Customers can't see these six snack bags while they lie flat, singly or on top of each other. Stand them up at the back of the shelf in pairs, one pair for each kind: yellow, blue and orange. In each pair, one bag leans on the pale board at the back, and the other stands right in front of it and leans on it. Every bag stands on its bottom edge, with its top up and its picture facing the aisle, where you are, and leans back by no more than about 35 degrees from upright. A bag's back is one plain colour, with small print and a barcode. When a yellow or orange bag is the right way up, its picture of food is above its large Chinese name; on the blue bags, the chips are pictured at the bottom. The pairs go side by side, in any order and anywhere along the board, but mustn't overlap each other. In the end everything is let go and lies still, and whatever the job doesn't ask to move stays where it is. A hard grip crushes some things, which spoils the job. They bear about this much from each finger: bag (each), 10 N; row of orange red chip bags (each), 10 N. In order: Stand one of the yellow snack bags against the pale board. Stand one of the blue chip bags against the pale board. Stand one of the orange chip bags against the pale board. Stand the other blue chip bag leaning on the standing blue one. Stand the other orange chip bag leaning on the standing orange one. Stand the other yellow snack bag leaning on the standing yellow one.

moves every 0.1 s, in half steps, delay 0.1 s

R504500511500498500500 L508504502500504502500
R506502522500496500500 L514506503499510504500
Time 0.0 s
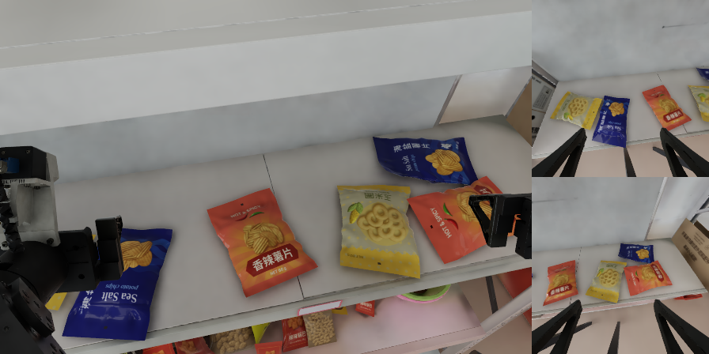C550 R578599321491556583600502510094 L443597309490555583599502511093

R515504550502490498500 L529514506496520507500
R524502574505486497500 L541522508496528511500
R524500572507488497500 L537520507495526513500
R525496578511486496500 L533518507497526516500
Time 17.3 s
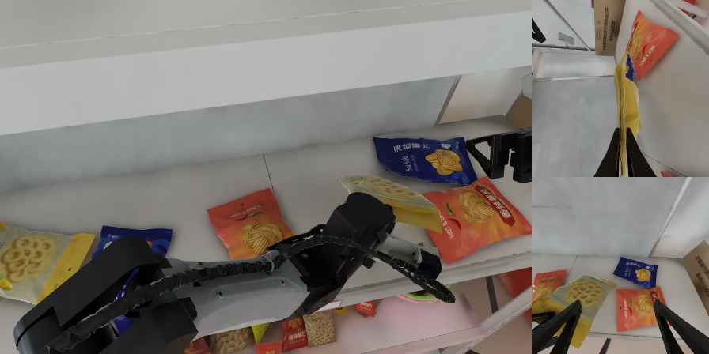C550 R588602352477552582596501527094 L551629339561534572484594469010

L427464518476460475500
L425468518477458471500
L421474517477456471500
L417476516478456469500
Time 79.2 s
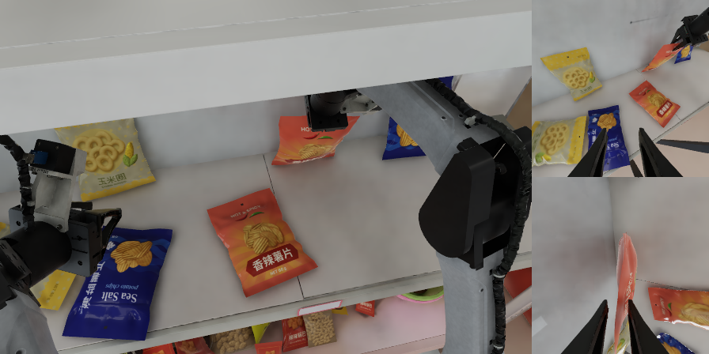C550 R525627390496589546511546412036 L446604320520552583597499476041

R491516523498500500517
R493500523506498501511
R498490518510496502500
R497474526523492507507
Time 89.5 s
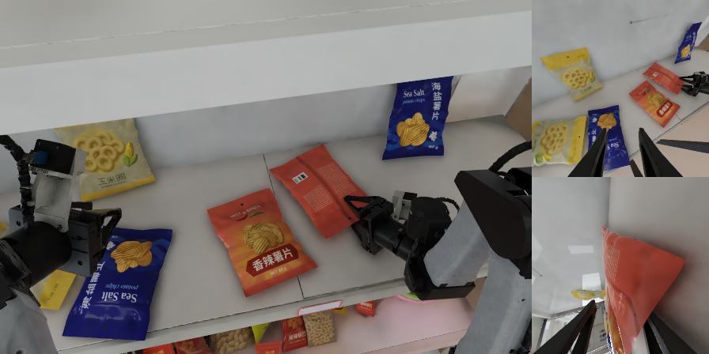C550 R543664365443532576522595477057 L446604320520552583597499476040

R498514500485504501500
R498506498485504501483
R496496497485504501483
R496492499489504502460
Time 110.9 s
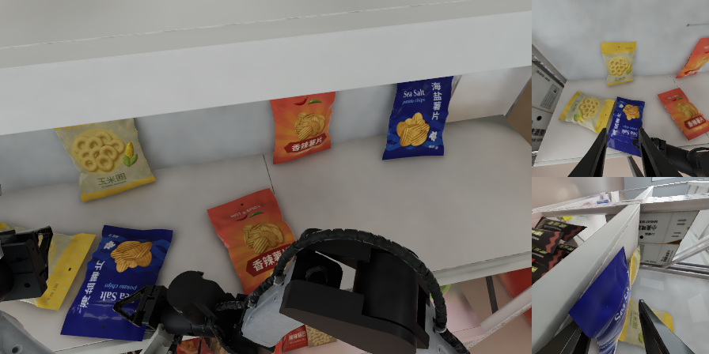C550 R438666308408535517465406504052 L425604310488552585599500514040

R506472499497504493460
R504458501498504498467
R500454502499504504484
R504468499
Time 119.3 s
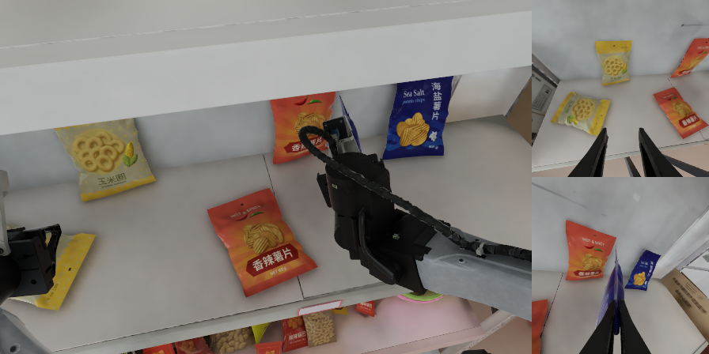C550 R539616361518521596591460492008 L428606313495553585599494509040

R551508518502542513500 L536536536491512472500
R553510519502544511500 L539534540491514472500
R547506520502538509500 L538532536493512476500
R553508521505542507500 L537536540489512473500
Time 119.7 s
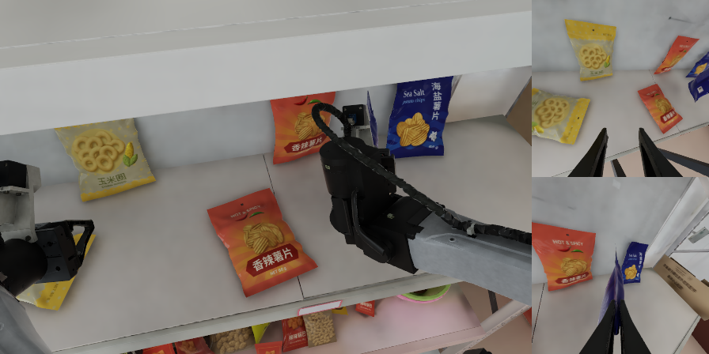C550 R546616364534522591591468474008 L435613319514557581597477499040

R557510520505544507500 L540540545487514471500
R549510520505540505500 L535534540489512475500
R553510519505540505500 L539540542485512475506
R555510519507544505500 L544538545483512474506
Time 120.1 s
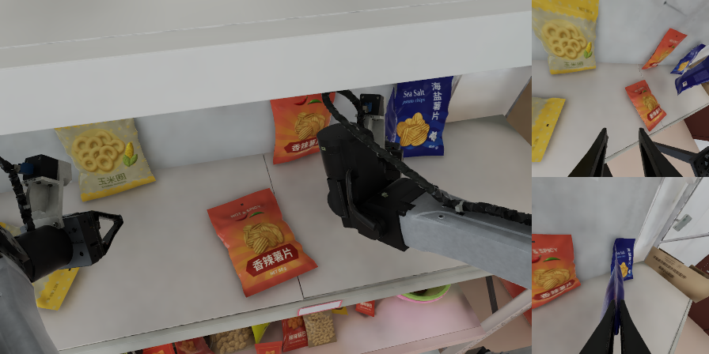C550 R553616367549523584587476456008 L442620326531559574592460494042

R551508518505540503500 L540534543484512478500
R555510519508542502500 L540538543480510478500
R560512516508542502500 L542540545478508477500
R556512515506540499500 L540536543480508480500
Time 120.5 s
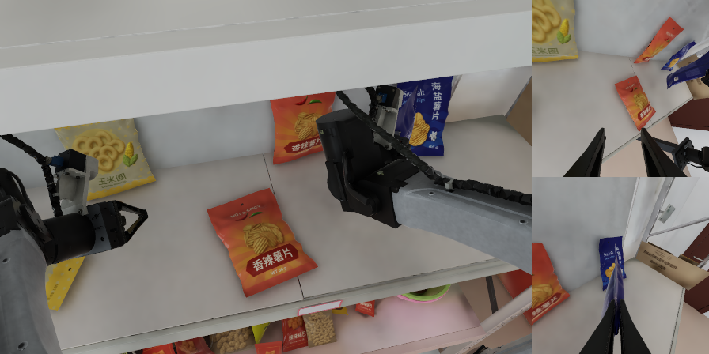C550 R559615371560522577580482442008 L449625331544561566585449491046

R558512518506542499500 L542536547477506481500
R562512518509542498500 L543534551475506481500
R558514516507540497500 L541528551479506484500
R566516517507542495500 L540530555476504485505
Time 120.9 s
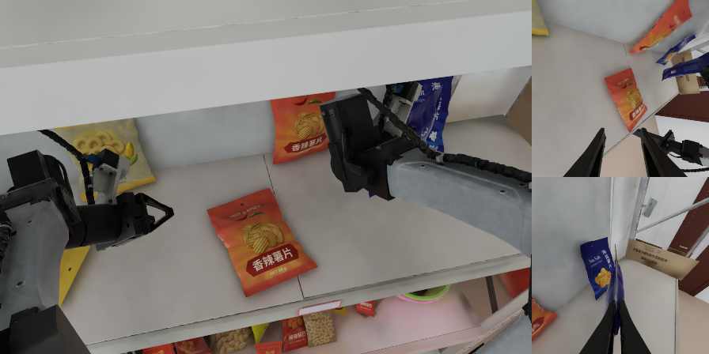C550 R568616375572522566569489428008 L457633338556564553578437495046

R568514519507542495500 L542530555474504485505
R566514519507540495500 L542528555476504487500
R572516518507540495500 L544534556472502486500
R572516518505538493500 L545534552472500488500
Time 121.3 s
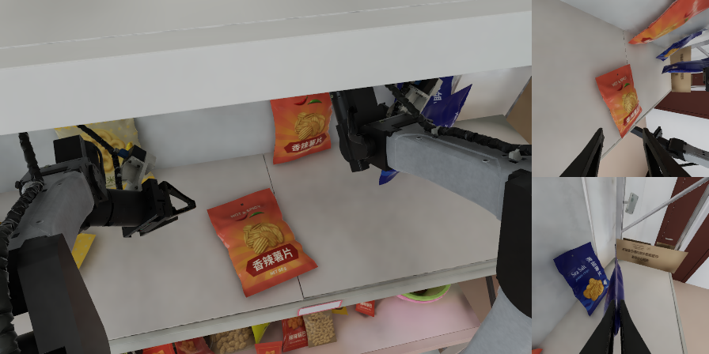C550 R577616379582522553555496417008 L464640345564566541571430502050

R569516520505538493500 L543532551471500490500
R551516510500528492500 L529522536481498494500
R535518509498522491500 L523518529482498497500
R525520507494516489500 L522516525484498497500
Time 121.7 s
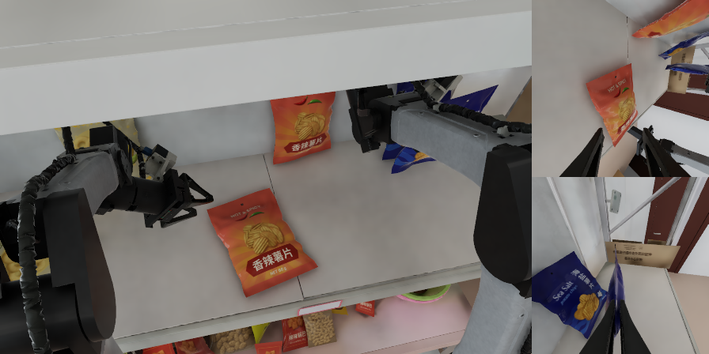C550 R586617383588522541541504409008 L471646351568567531567426512050

R522520514494516489500 L525516527484500497500
R524522513492514488500 L524518521484500497500
R522520511492514488500 L519516518486500497500
R519516506493512486500 L517512516488500500500
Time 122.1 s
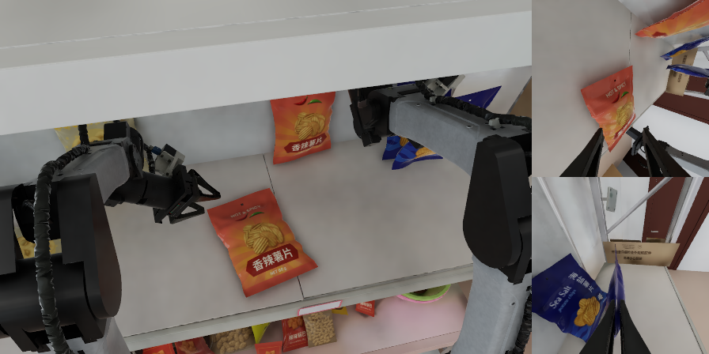C550 R588618386590523538538506408008 L474648355569567527565426516050

R519516508493512486500 L516512513488500500500
R517516505493512486500 L516512511488500500500
R519516508493512486500 L516512511488500500500
R518516503491510486500 L515512509490500500500
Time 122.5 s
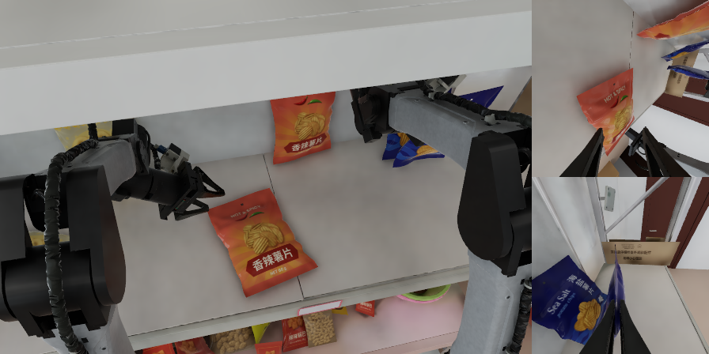C550 R589618388590523536536507407008 L475649357570567525564426519050

R514516501491508486500 L511508504492500500500
R513514498489508486500 L508506502494502501500
R511514498489508486500 L506504501
R511514498489508486500 L506504501
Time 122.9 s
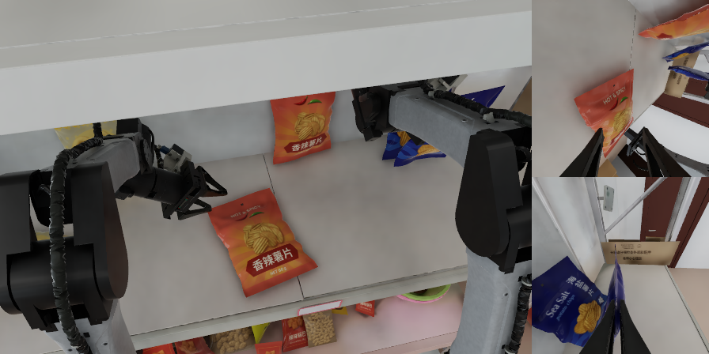C550 R590618389591523535535507407008 L476650358570567524564426521050

R511514498491508486500 L506504499
R511514496490506488500 L504504499
R507506495494504491500 L502504498
R505498497497502495500
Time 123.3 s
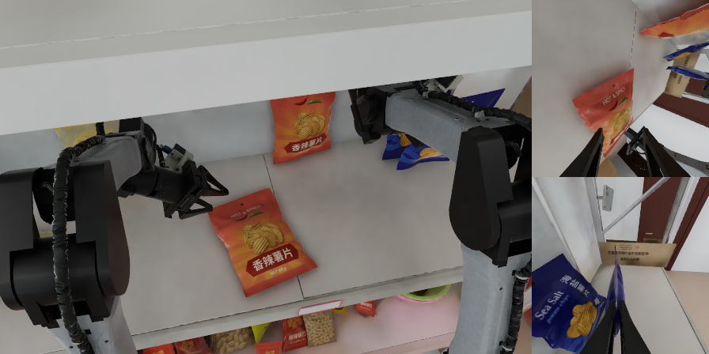C550 R591620389593520532532502405008 L477650358570568522564426521050

hold
hold
hold
hold
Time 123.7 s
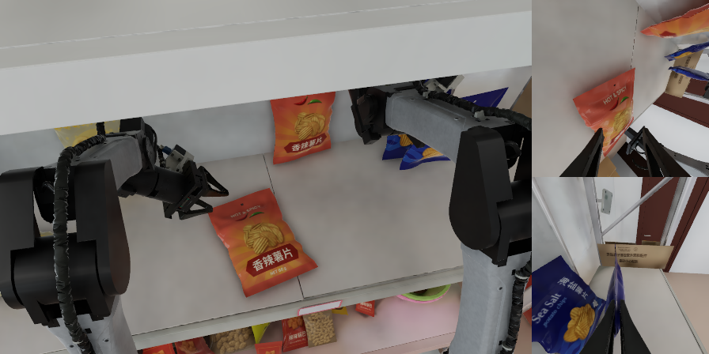C550 R591620388593519532532502405008 L477651358570568522564427522050

hold
hold
R498504508496500499500
R499506514494500499500
R498512532484500497500
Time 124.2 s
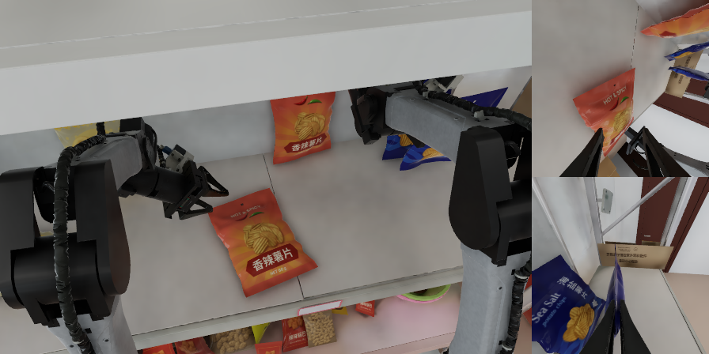C550 R591620389593519531532500405008 L477651358570568522564427522050

R499516545476500495500
R498518551471500494500
R501524547467500493500
R500526529473498495500
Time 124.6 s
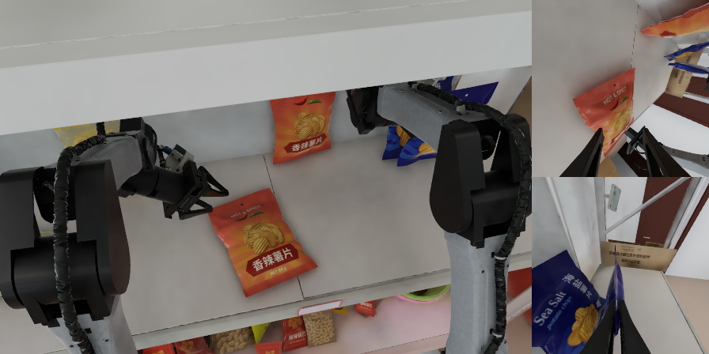C550 R591622397594519529531491405008 L477651358570568522564427522050

R500528512478498498500
R500520502486498499500
R500512502494500501500
R497510505496500501510
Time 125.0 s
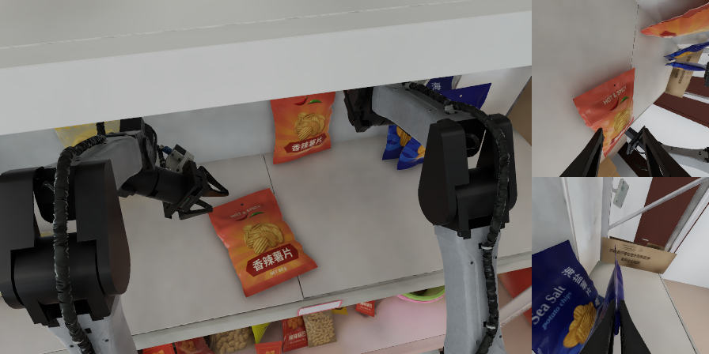C550 R591625399594519528531481407008 L477651358570568522564427522050

R496510507498500502510
R495510513498500502520
R494510519500500502514
R494510519500498502510
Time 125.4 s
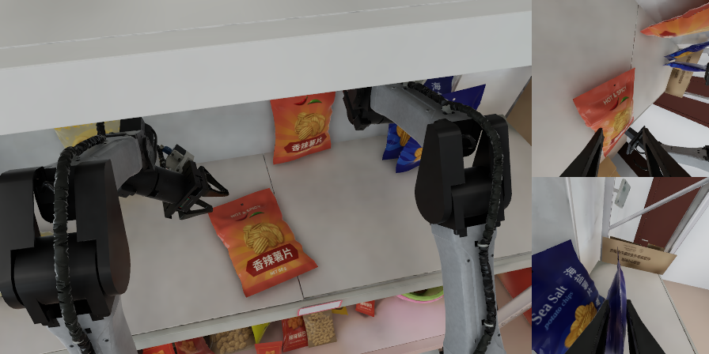C550 R591625401594519527531480407027 L477651358570568522564427522050

R495512513499496504500
R495512515497492504510
R494512521499488504509
R489504526501482504510
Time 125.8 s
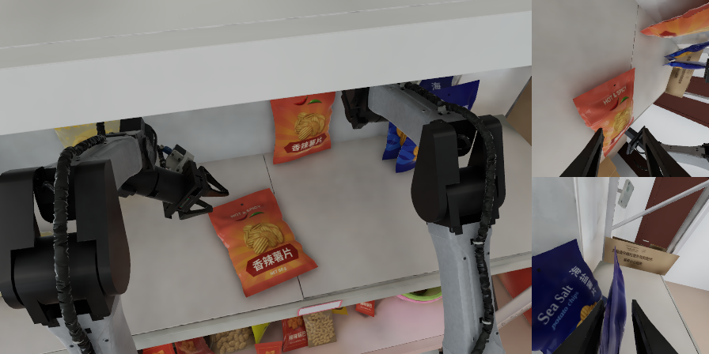C550 R590628403594519528532476408041 L477651358570568522564427522050

R484484529507478507506
R475466536512472511505
R468458540516468513500
R456462536516462511500
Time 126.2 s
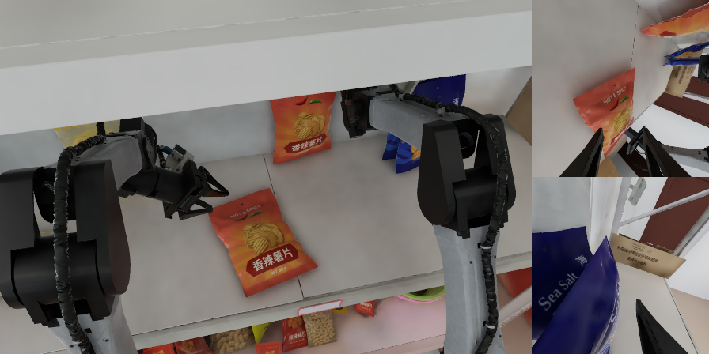C550 R590631405592519534538473412048 L477651358570568522564427522050

R447466530514458511500
R433466519514454511500
R416458512516448511500
R413452495516446511500
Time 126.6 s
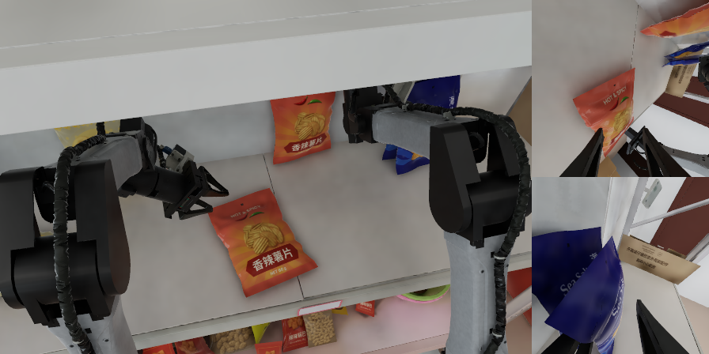C550 R584632406585521549553472420049 L477651358570568522564427522050

R420448482518446512500
R442444462518450512500
R457442449518454512500
R467448463518464512500
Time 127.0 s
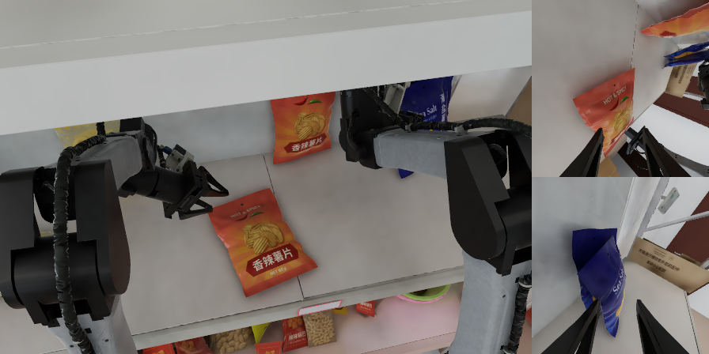C550 R578630399574523563567472431049 L477651358570568522564427522050

R471448462518466512500
R471458460516466511500
R476468448513466509500
R473464470515472509500
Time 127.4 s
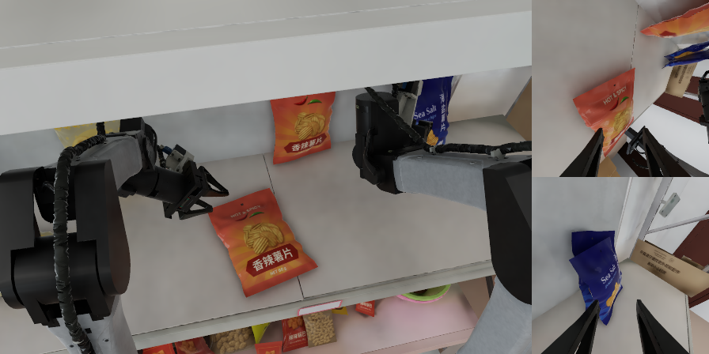C550 R578626389567523571574474438049 L477651358570568522564427522050

R471462480515474509505
R473470482513474509505
R474478477511476508500
R476474479511478508500
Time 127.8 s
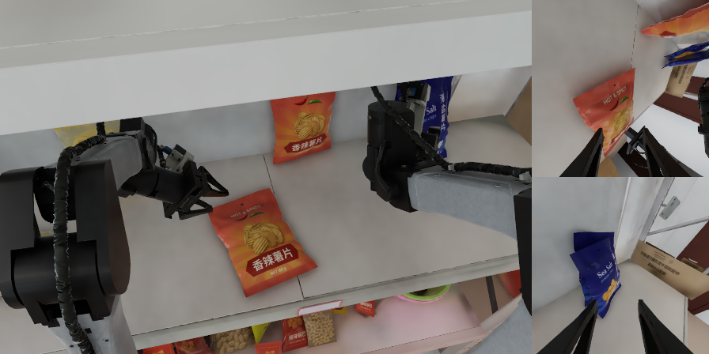C550 R578624382562523575578475443053 L477651358570568522564427522050

R474472487513478509500
R474476489513478509500
R474480489511480508500
R476478489511480508500
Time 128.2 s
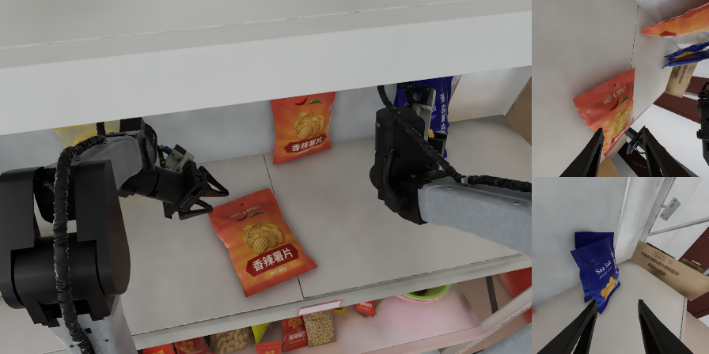C550 R578623379559523577580476445053 L477651358570568522564427522050

R476476489511480508500
R475480491511482506500
R476482497511484506500
R475486503509484506500
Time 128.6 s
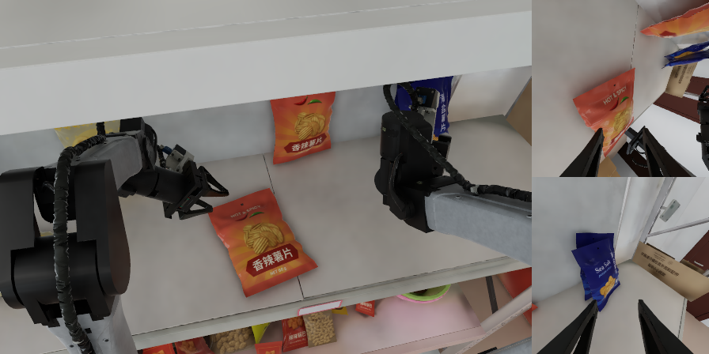C550 R578622377558522579581476447053 L477651358570568522564427522050

R475484505511484508500
R475484505511486508500
R475484505511486508500
R479484504509488508500
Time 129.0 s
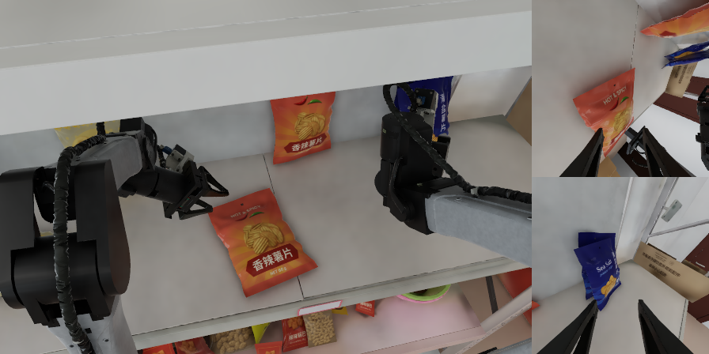C550 R576621377555522581583477449053 L477651358570568522564427522050

R487486504507492505500
R494492501505496503500
hold
hold
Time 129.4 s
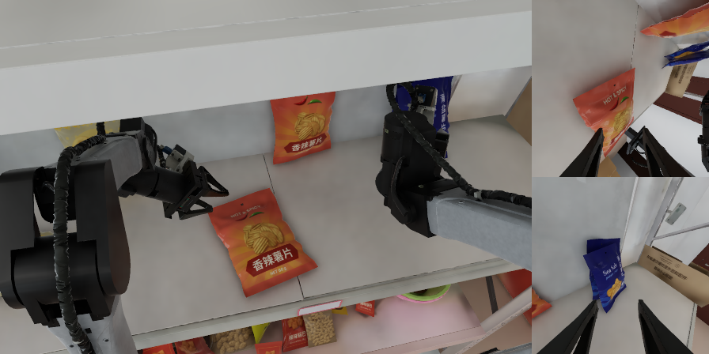C550 R575619378552520583585481452053 L477651358570568522564427522050

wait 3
R501500496496496499500 L496506497499500494500
R502498492492494498500 L493512495500500488500
R502496480485482495500 L486528487505502474500
R504498470475474491500 L478540477508502461500
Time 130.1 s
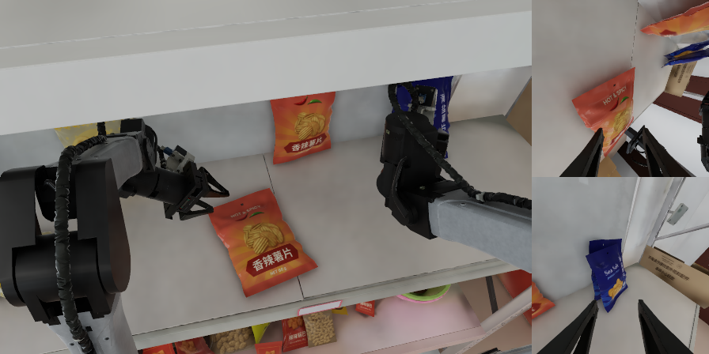C550 R574618377549520585587482454053 L477651358572566521563425521050

R504502460465466489500 L473550472511500453500
R504508458460462486500 L477548473518498451500
R501518453454458485500 L487538481521498457500
R497524453452456486500 L492530488523498466500
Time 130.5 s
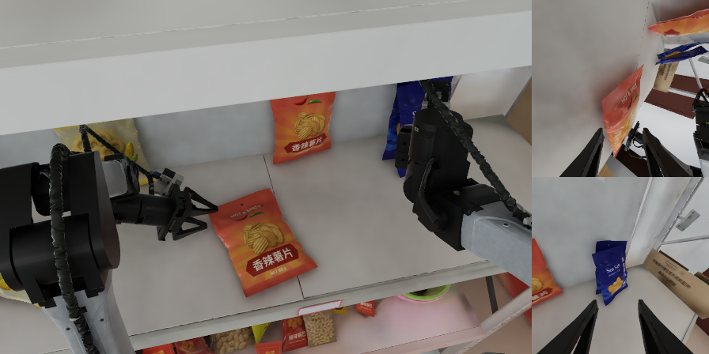C550 R574613371537526589592476469053 L472661354583551523547414521050

R496522450451454488500 L497524495521498476500
R492512447453452493500 L498524498515500485500
R491504443456450497500 L506522501510500490500
R488502436457450500500 L512528502505500495500
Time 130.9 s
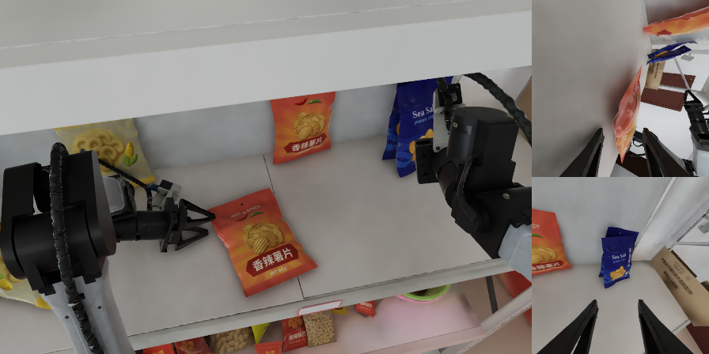C550 R576613362518543588595469495053 L472665354588538528535407513050

R485504430458448504500 L527528507
R483504423459446510500 L539528510
R482502417464448517500 L551528512495500503500
R479498412469448524500 L552528514493498507500
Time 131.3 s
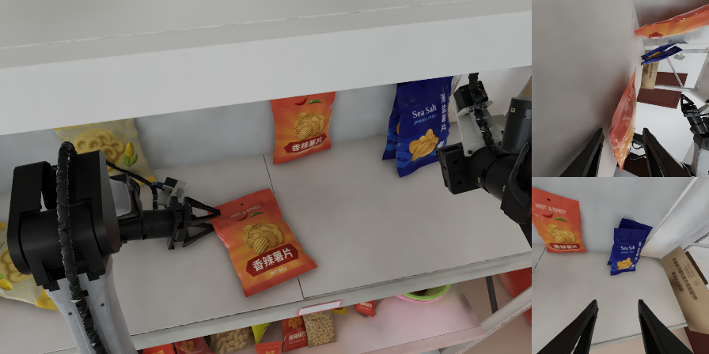C550 R578610353501556583595473517053 L477665357590532528530405509050

R472496407478450530500 L531516510492496509500
R466492412485454534500 L513506505491494513500
R463494431490462529500 L500506500491492513500
R461490441497468528500 L497500495493494513490
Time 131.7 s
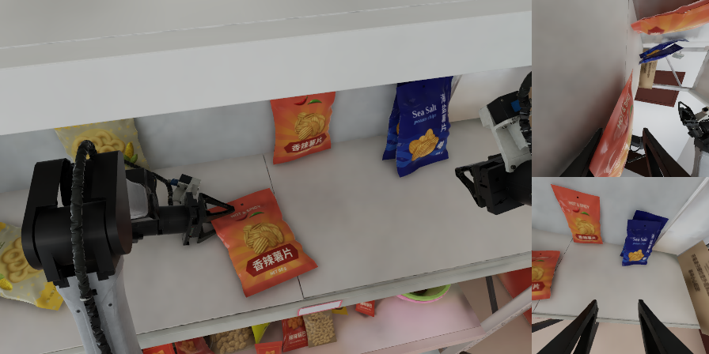C550 R580608342484560578594485531053 L482665358591532527530405510050

R467488449503474527500 L497494495496494511490
R475484452505482525500 L497486495496496507494
R476484458506484524500 L499478494
R474490466504484523500 L501476494
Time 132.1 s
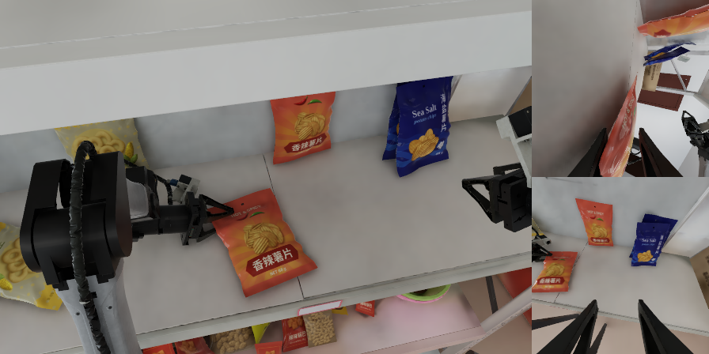C550 R578606335471555578592494538053 L481665359589536528534407513041

R478498475500486518500 L501472494500498502468
R479500484497488514500 L501468496502498502468
R480502488496490511500 L501468496502500502484
R484502491496494509500 L501474496
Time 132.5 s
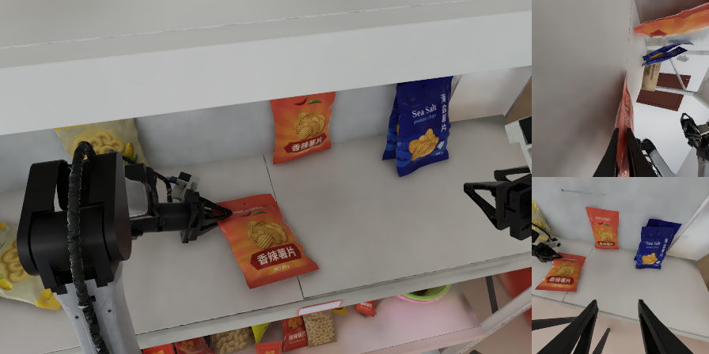C550 R577605333467552578591497541053 L481663359589536529534407513011

R487502491496494509500 L499476496
R489502494496496507500 L499476496
R491502494496496507500 L499476496
R495500497 L500476498
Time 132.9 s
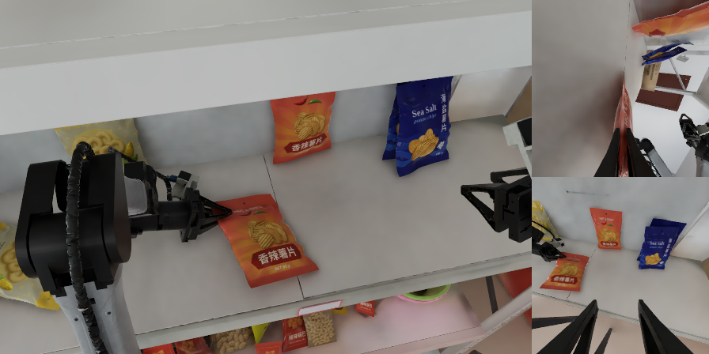C550 R575605332463552577590499543053 L481662358589537528534407514010

L500478498
R500496500 L500478500
R502496500 L500478500
R504494501 L500478500
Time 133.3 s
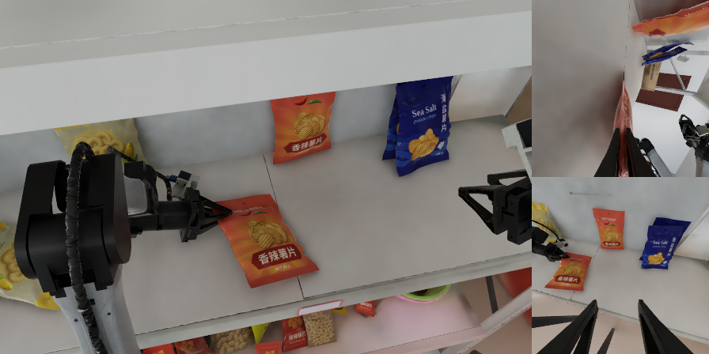C550 R575605332462552577590501544053 L481662358589537528534407514010

R502496500 L500482500
L500488500
L500494498
hold
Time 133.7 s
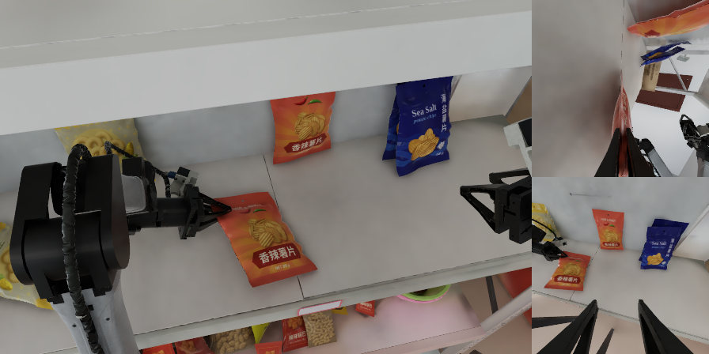C550 R575605332462552577590500544053 L481660358588538529535407513010

hold
hold
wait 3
L500500500500500498506
L500500498500500498506
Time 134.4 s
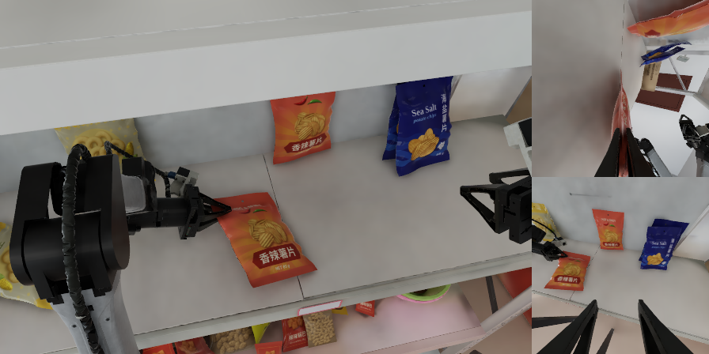C550 R575605332462552577590500544053 L481660358588538529535407513010

hold
hold
hold
hold
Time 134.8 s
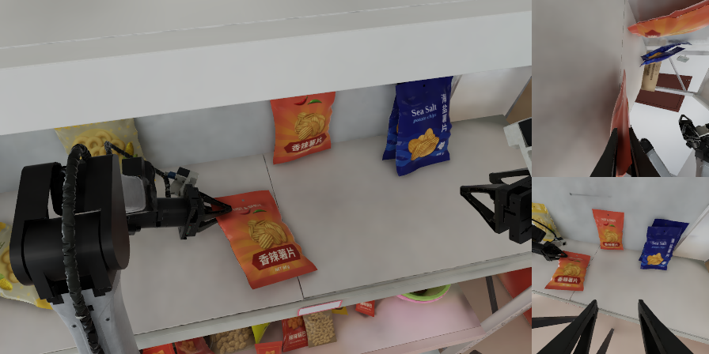C550 R575605332462552577590500544053 L481660358588538529535407514015

L500500498500500500493
L500500500500500500493
hold
hold
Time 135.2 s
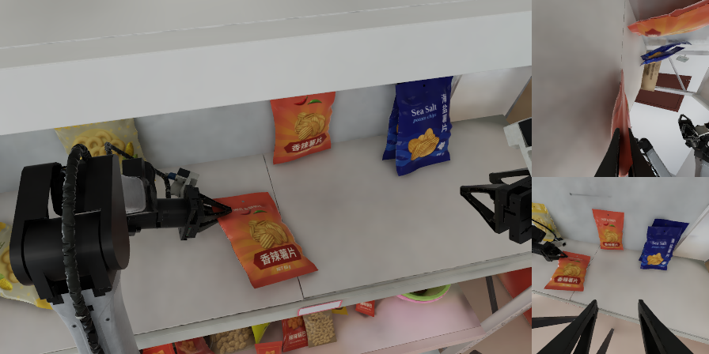C550 R575605332462552577590500544053 L481660358588537528535407514009

hold
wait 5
L500486500
L500472500
L501436496
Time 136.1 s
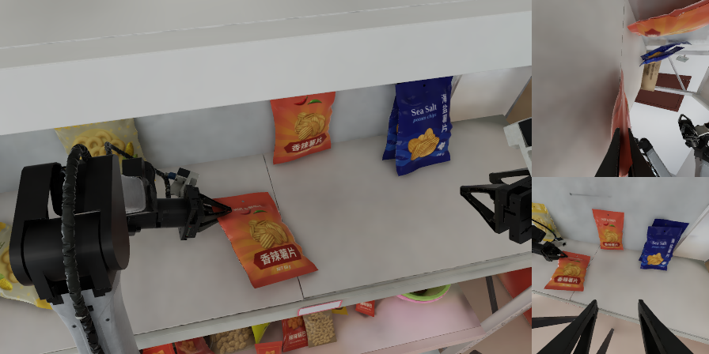C550 R575605332462552577590500544053 L481658358588537529535407513009

L501406494
L503382496500500500500
L505376497500500500500
L511392498502504500500
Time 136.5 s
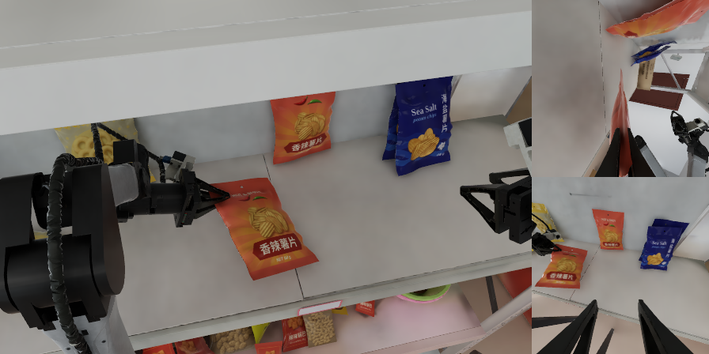C550 R575605332462552577590500544053 L481644358588537530536407510009

L517410497502506500500
L526432503509512504500
L531444508519516506500
L536456515531518508500
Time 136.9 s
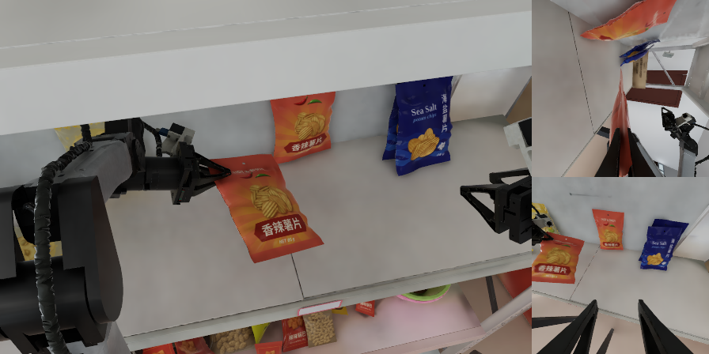C550 R575605332462552577590500544053 L484629359588536529537407503009

L537464522541520510500
L536470523547520509500
L533468531555518511500
L530470532557518511500
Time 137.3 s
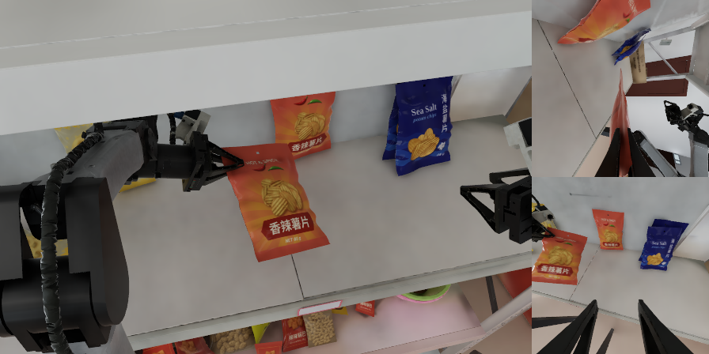C550 R575604332463552577590500544053 L490625360590535526540409485009

L528470534561518510500
L528470534561518510500
L528472536563516510500
L529474536563516510500
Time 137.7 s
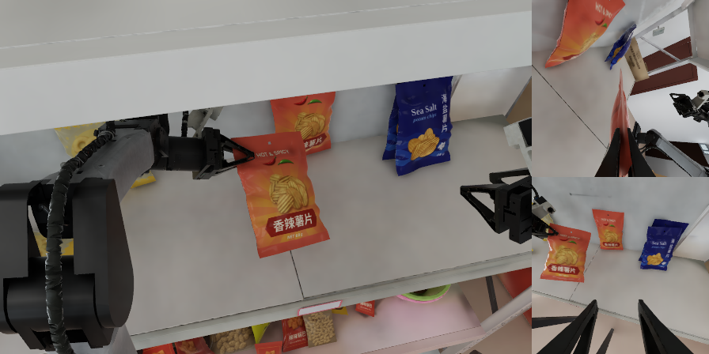C550 R575604332463552577590500544053 L494622363591533526541418461009

L529476536566516509500
L530482534564516509500
L529486536564516509500
L532492535562514508500
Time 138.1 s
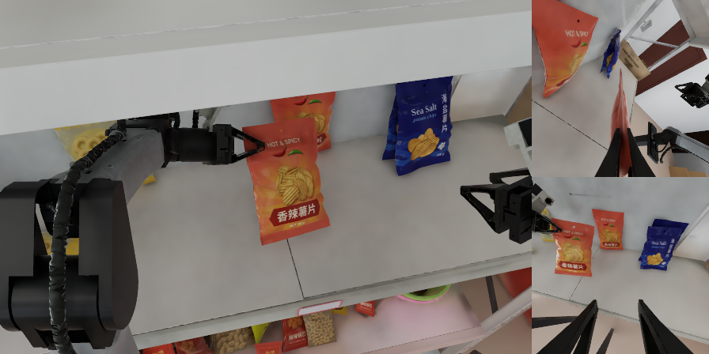C550 R575605332463552577590500544053 L499619366592529528540434437009

L535498538562514508500
L537506540560514508500
L539514542558514507500
L540516547558514507500
